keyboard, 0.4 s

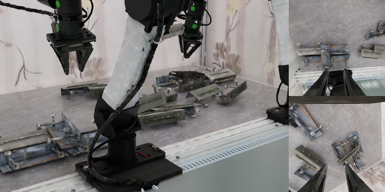R 148 244 1290, -18 96 20, -14 -23 96, 45. L -177 203 869, -4 97 24, 86 -9 50, 35. Camera 401, 0 30 95, 100 0 0

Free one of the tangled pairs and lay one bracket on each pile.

R> a13 f6 s13 k4 e11 L> d13 f3 w49 k2 q2 l1
